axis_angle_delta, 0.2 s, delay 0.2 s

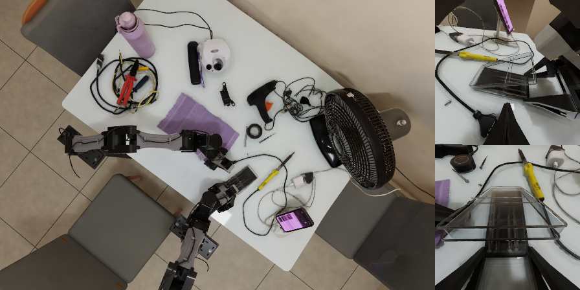R 246 -304 14, 73 -20 -66, -27 -96 0, 69. L 309 -249 42, -14 -89 -44, -99 9 13, 0. Camera 296 -205 1320, 6 4 -100, 62 -79 0

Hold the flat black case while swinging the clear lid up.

right position: 0.0 0.0 0.0; gripper: 6.4
left position: -1.0 -1.9 -0.5; rotation: 0.54 0.25 0.80 2.0
